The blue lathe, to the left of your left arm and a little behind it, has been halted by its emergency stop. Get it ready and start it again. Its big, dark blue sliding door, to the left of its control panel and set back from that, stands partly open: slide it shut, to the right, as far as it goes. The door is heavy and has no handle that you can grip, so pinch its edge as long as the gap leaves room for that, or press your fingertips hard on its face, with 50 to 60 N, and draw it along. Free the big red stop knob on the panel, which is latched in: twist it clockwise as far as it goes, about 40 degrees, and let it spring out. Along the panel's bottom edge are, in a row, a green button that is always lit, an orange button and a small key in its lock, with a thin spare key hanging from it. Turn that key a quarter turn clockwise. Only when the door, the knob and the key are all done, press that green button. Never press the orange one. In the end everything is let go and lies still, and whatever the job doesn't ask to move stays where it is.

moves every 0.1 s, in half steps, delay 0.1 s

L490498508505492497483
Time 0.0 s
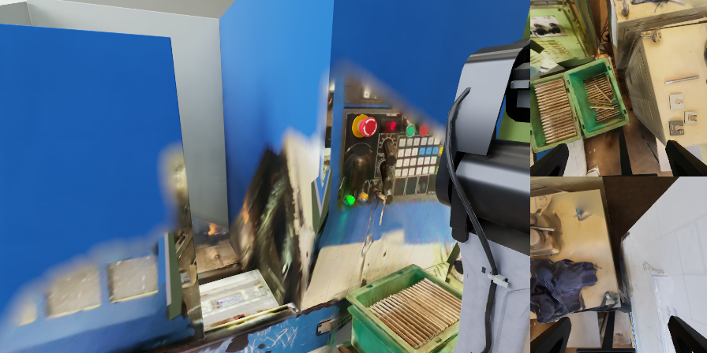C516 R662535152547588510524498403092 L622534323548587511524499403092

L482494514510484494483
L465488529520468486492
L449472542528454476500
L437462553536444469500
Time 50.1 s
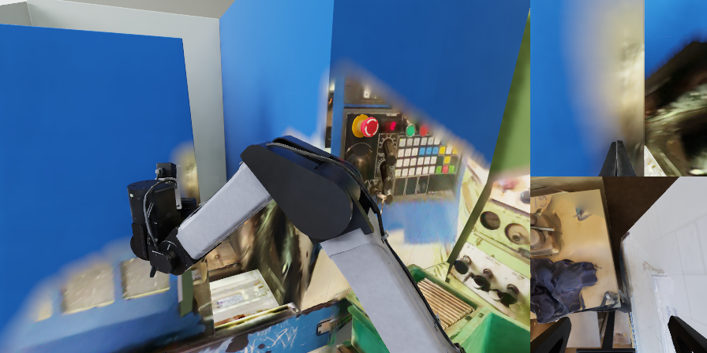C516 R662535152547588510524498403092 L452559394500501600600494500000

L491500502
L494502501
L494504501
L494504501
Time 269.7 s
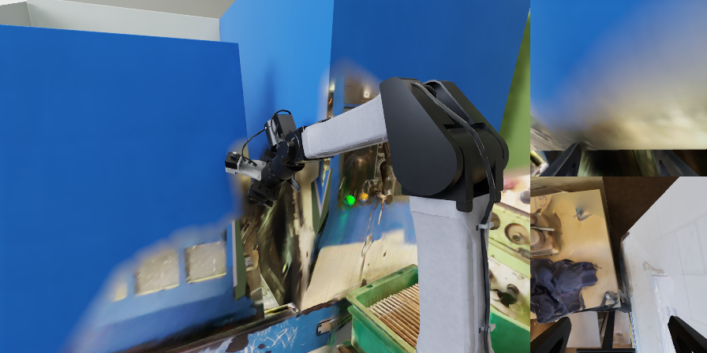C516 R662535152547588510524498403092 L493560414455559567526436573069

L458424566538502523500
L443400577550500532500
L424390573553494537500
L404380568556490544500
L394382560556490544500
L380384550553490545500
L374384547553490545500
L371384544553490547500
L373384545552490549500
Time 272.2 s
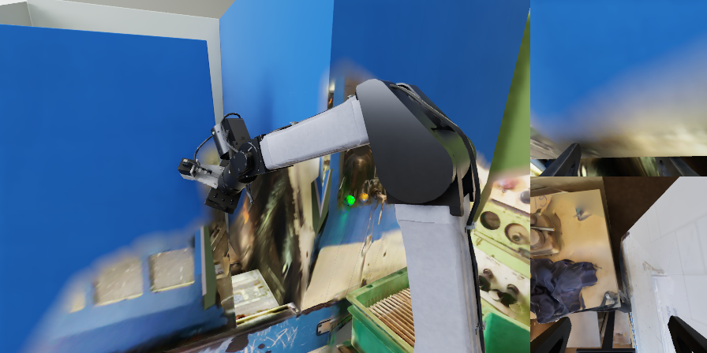C516 R662535152547588510524498403092 L471559405462553576527428564069

L418406553538508550500
L420408555538508550500
L422412556538508550500
L453422563536512539500
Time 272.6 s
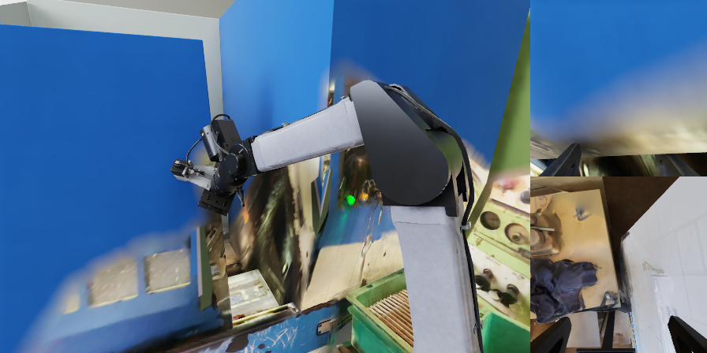C516 R662535152547588510524498403092 L468559403466552578529427561069

L486432571532516530500
L505452561525516516500
L520472546516518504500
L529484533512516494500
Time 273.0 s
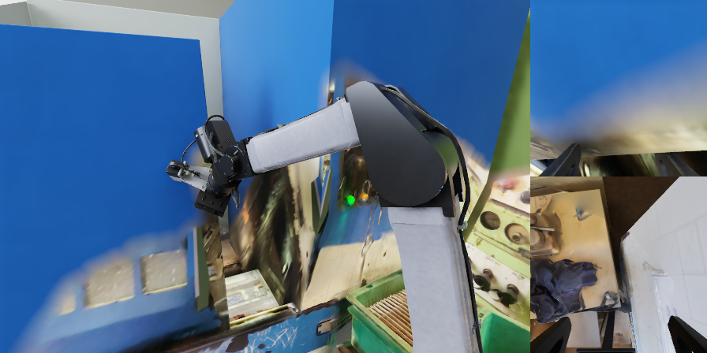C516 R662535152547588510524498403092 L467559403467551579530426560069

L538496521505516487500
L542498514503516486500
L542498505501516486500
L536494496500512490500
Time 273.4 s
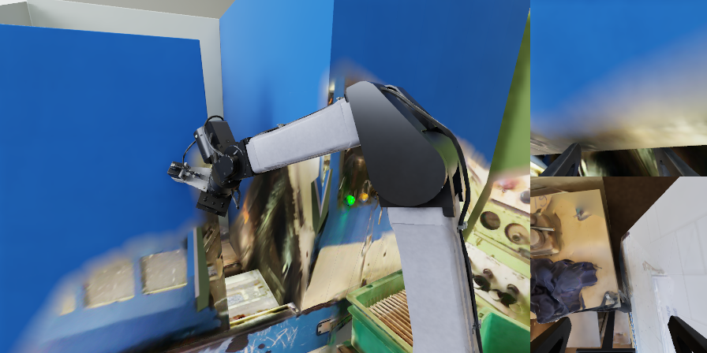C516 R662535152547588510524498403092 L469559403472551581529424558069

L532492487499508494500
L525488487501506496500
L525484491502506498500
L521482497502506500500
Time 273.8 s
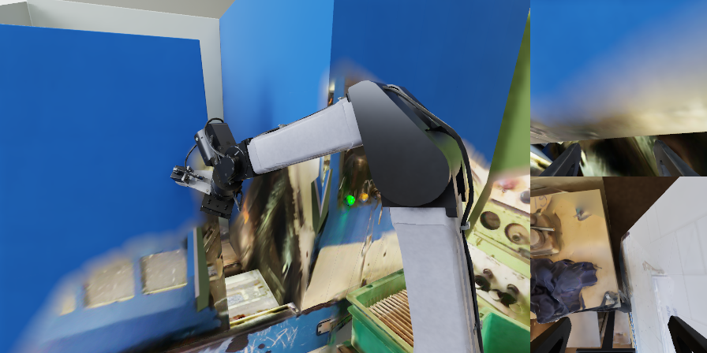C516 R662535152547588510524498403092 L472560403476553581527423558069

L519482496
L517484498
L517484498
L515484497
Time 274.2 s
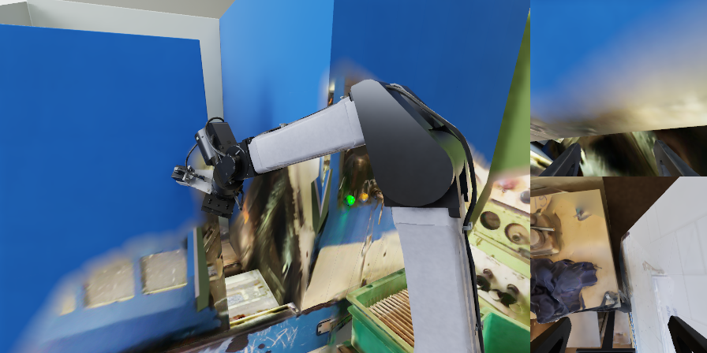C516 R662535152547588510524498403092 L473560402477553582527423558069

L511490498
L506500499
L502506500
L500506500
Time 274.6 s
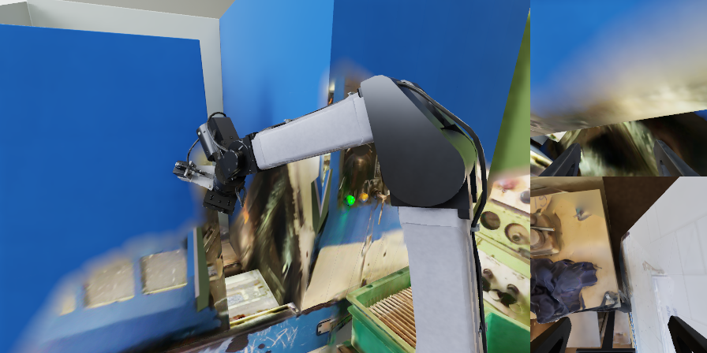C516 R662535152547588510524498403092 L474557402477552582528422557069

hold
hold
hold
hold
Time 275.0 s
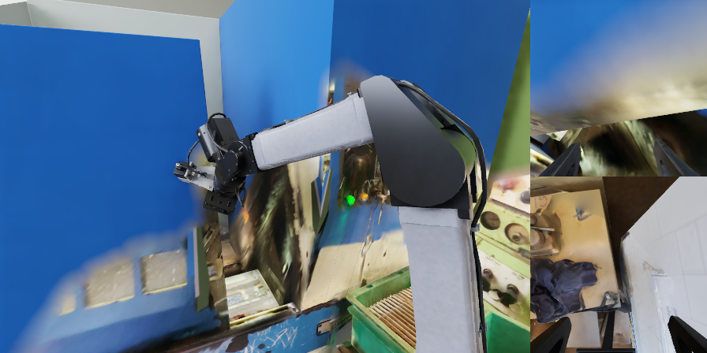C516 R662535152547588510524498403092 L474558402477552582528423557069

L492506500496490507477
L487512501492480517477
L478516499488466526488
L473508502488458536500
